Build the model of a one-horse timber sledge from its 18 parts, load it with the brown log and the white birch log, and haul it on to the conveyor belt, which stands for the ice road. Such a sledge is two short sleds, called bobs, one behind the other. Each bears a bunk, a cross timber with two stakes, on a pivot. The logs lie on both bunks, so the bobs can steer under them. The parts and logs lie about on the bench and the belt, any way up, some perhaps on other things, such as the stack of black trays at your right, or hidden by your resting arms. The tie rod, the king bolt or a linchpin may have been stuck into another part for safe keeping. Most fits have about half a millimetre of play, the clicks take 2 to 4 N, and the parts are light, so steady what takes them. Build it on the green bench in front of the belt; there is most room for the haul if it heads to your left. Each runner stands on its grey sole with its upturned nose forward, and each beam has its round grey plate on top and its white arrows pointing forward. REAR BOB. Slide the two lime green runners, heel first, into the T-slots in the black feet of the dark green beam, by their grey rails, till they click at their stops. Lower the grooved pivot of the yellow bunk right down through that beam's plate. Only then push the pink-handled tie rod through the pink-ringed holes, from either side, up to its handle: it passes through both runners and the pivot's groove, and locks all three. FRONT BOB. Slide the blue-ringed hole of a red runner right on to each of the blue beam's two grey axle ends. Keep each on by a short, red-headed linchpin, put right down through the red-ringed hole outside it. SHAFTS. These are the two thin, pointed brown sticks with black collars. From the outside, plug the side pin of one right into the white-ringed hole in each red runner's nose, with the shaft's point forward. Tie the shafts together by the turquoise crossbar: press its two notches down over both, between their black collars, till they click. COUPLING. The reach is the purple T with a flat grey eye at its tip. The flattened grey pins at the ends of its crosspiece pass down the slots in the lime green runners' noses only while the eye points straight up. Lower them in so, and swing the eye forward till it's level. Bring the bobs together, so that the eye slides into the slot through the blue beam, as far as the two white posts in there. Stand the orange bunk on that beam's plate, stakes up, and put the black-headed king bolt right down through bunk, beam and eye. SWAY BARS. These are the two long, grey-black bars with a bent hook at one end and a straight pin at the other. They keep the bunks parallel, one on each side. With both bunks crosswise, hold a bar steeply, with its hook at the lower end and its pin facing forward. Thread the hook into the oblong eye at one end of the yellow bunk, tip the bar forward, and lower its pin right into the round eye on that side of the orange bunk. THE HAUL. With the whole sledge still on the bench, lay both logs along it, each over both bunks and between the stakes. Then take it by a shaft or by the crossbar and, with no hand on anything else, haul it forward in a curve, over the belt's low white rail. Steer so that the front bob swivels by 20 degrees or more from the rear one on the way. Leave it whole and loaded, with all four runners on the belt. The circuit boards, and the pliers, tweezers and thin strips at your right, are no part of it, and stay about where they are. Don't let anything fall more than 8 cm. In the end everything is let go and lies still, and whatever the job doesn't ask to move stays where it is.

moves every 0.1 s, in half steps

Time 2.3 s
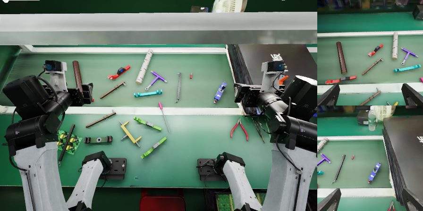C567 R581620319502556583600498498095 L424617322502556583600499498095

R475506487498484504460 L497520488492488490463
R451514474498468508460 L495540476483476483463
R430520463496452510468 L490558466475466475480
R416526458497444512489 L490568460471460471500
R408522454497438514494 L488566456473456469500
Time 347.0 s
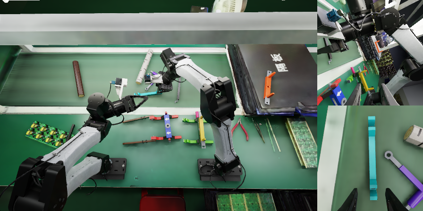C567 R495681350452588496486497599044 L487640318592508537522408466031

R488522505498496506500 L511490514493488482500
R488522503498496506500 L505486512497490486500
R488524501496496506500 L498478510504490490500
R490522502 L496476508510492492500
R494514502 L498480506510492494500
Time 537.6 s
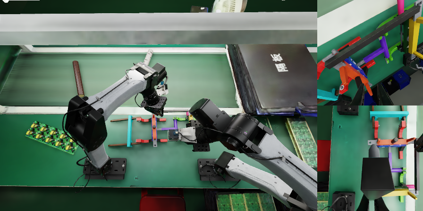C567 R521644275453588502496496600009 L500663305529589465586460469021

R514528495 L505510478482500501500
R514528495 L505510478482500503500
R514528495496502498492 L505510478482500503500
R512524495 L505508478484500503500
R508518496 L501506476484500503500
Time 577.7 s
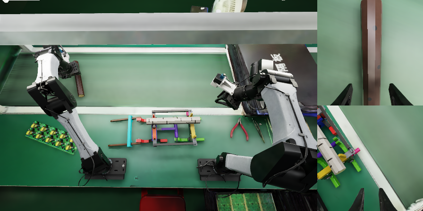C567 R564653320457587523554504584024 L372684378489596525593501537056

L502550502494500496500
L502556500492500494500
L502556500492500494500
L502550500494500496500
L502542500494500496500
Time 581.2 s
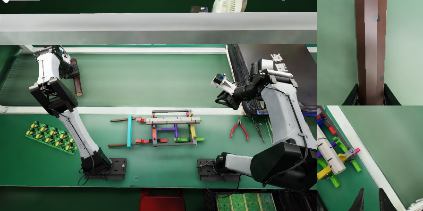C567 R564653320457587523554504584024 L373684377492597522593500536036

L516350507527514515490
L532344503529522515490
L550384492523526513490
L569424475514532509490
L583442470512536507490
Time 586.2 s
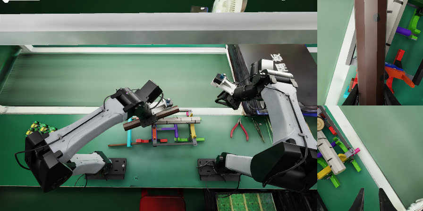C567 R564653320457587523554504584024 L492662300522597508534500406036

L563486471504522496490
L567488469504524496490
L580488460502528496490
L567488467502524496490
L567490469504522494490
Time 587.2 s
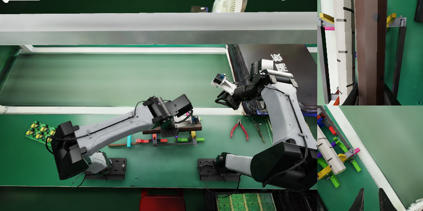C567 R564653320457587523554504584024 L513663288523597501509499400036

L526506493504508492490
L520514495504506492490
L516518493502506494490
L512522489502506496490
L512520489500506496490
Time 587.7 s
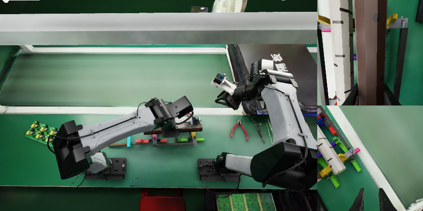C567 R564653320457587523554504584024 L514665288523597501508499400036

L512520489502506496490
L512520491502506496490
L512516491502506496490
L514510493502506496490
L514504493502506496490
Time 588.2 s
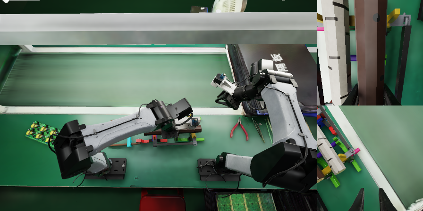C567 R564653320457587523554504584024 L514668288523597501508499400036

L512502493502506496490
L512502491502506496490
L512500493502506494490
L510502494502504496490
L506500496
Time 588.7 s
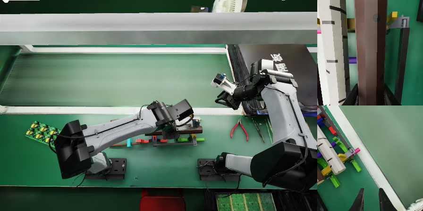C567 R564653320457587523554504584024 L515669287524597501507500400036

L504498498
hold
hold
hold
hold
L506508500500502498490
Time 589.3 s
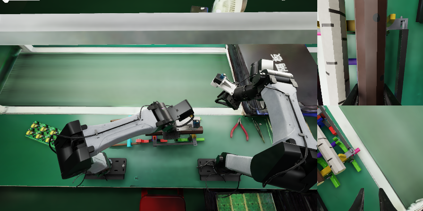C567 R564653320457587523554504584024 L516669287524597501506500400036

L512516501498502496490
L512516501
L508520502
L504522500
L500526500
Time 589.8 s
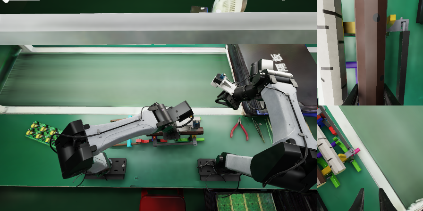C567 R564653320457587523554504584024 L516671286526597500505499400036

L500518502
L502514502
L504512504
L504514502
L502516502
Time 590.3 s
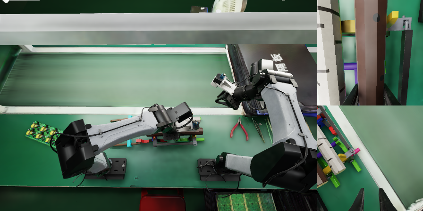C567 R564653320457587523554504584024 L517673286527596501505499400036

L500516502498500504490
L500516500
L500512500
L500508502
L500506502
L500506502
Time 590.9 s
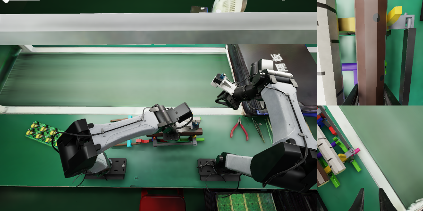C567 R564653320457587523554504584024 L516674286525597500505499400036

L500506502
L500506502
L500504502
hold
hold
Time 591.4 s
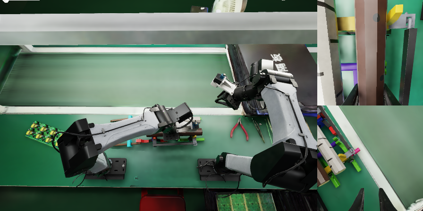C567 R564653320457587523554504584024 L516675286525597500505499400036

hold
hold
hold
hold
L496504496498500502514
L488506493496500506511
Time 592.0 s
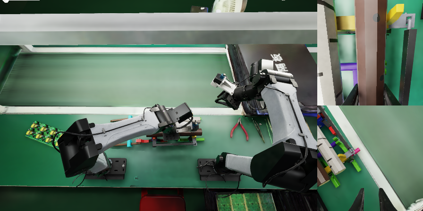C567 R564653320457587523554504584024 L516675286524597499504498400041

L482482495496500506510
L478456495498498506500
L484430499500498500500
L490414502502498496500
L486430501
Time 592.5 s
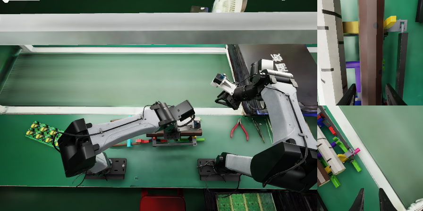C567 R564653320457587523554504584024 L517669287525597499504498400046

L482450499
L478472495
L478480495
L482478497
L484478497
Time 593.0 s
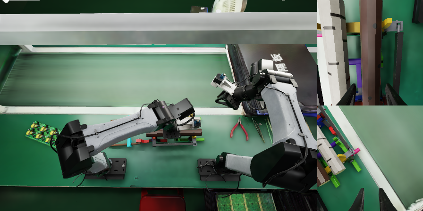C567 R564653320457587523554504584024 L516667286524597499504498400046

L488480499
L494484498
L498492500
hold
hold
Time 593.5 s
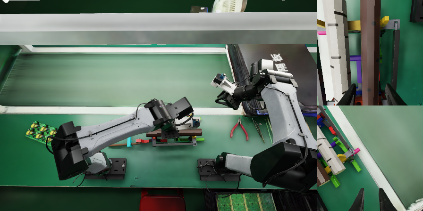C567 R564653320457587523554504584024 L514664286524597499505498400046

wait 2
L484492503502484496500
L466486506504466494500
L448484506504452492500
L440488509506444492500
L441498515506440494500
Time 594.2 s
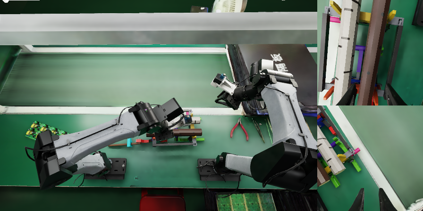C567 R564653320457587523554504584024 L507660286529595506524499403046

L443506517504438494500
L443510519504438494500
L441512519506436494500
L441512519506436494500
L439512519506436496500
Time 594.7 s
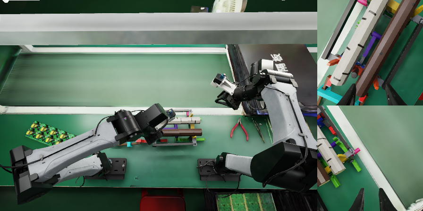C567 R564653320457587523554504584024 L496659286530594517556497417046

L439512519506438496500
L437514517506438496500
L435516515506438496500
L433516515506438496500
L431516515506440498500
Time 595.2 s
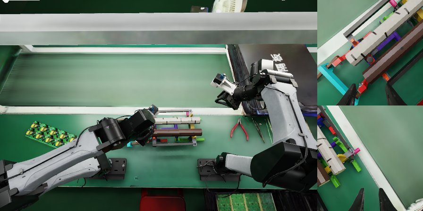C567 R564653320457587523554504584024 L485658288529591529580494440046

L429518515506440498500
L429520515506440500500
L429522513506440498500
L431528515506440498500
L431532517506440496500
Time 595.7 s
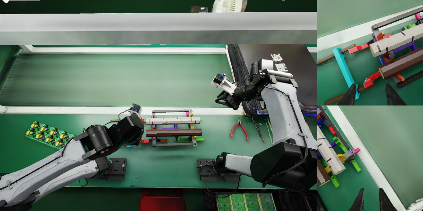C567 R564653320457587523554504584024 L474659289524589540594489469046

L435544519508440494500
L439554521508440492500
L449558516508452496500
L459550516508462500500
L471542515506474502500
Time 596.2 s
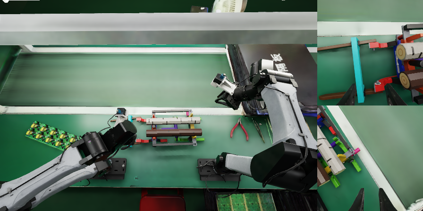C567 R564653320457587523554504584024 L465668289516588545599484495046

L475536513506478504500
L477532513506482504500
L478526511506486504500
L480524511506488506500
L480524509506488506500
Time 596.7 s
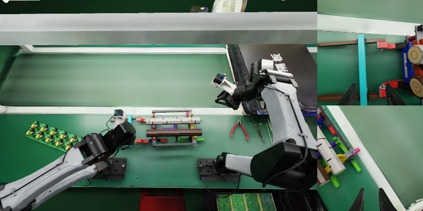C567 R564653320457587523554504584024 L462672289514588546599484502046

L480526509506490508500
L478526507506490508500
L482520509506492506500
L486514511506492506500
L488512511506492506500
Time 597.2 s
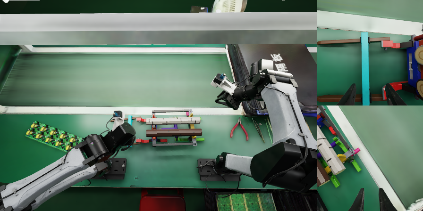C567 R564653320457587523554504584024 L461674289512588546599484504046

L488512511506494506500
L488512511506494506500
L486512509504494508500
L488510507504494506500
L492506506502496504500
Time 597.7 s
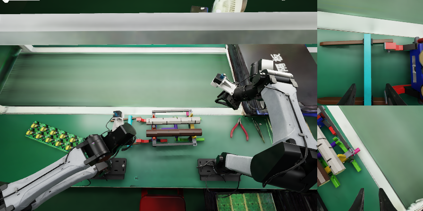C567 R564653320457587523554504584024 L460675290510587548599486506046

L496504504
hold
hold
hold
hold
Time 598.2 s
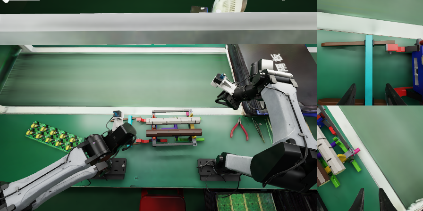C567 R564653320457587523554504584024 L460675291509587549599486507046

L510514510502504496488
L519526517502508490488
L523528519502508490493
L521526513500510490500
L520520509500510492500
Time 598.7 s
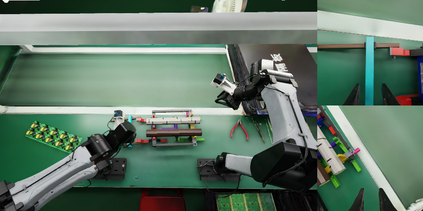C567 R564653320457587523554504584024 L460681293510587549599485508034

L512522505498506494500
L510520504498506496500
L510516502498506496500
L510512502498506496500
L510512500496506496500
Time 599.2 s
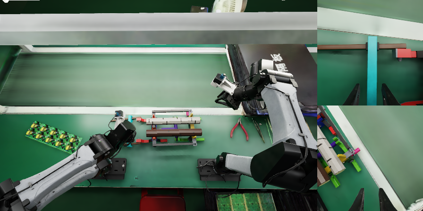C567 R564653320457587523554504584024 L459684294509587549599485508034

L508514498496506498500
L506516496496506498500
L508510494496506498500
L510504496498504496500
L510500498498506496500
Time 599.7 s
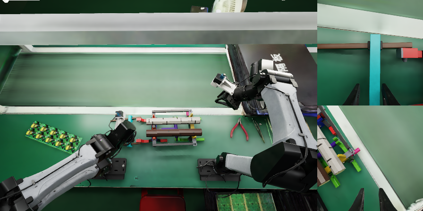C567 R564653320457587523554504584024 L459687294509587548599486508034

L510500498498504496500
L510500496498506496500
L510500496498504496500
L508502496498504496500
L506500498
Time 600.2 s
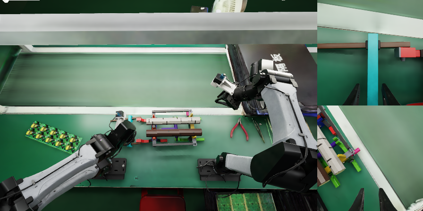C567 R564653320457587523554504584024 L459687294510588547599485507034

L504500498
hold
hold
hold
hold
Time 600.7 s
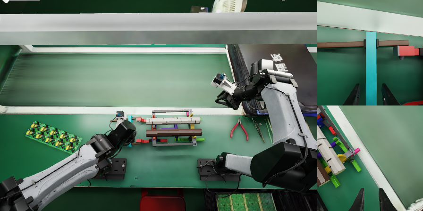C567 R564653320457587523554504584024 L460687294511588546599484506034

L500500500500500502466
L500500500500500502466
L500500500500500500486
L498500500500498500487
L498500500500500500487
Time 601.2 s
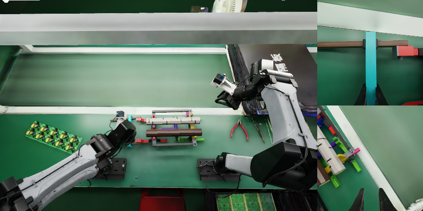C567 R564653320457587523554504584024 L460687294512588547598484506014

L498500500500500502487
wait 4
L496494500499498518490
L492488498500498534490
L490480502500502548490
L488478505500508550490
L489480513500518544490
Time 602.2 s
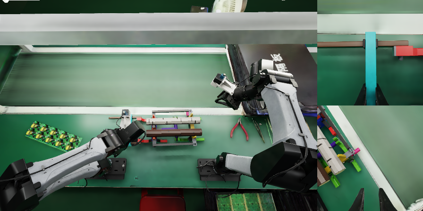C567 R564653320457587523554504584024 L460685295494588546600506503014

L487484521500530540490
L481490525499536528490
L477492529501538518490
L473494533501540512490
L471498531501542512490
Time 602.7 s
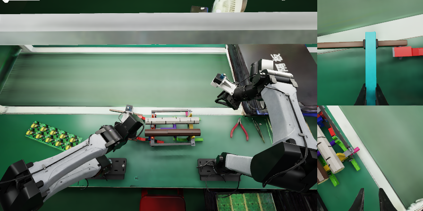C567 R564653320457587523554504584024 L458683300495587548598514485014

L473500533503542512490
L480500535503544512490
L482500537504546510490
L482498541504546510490
L478498545504546510490
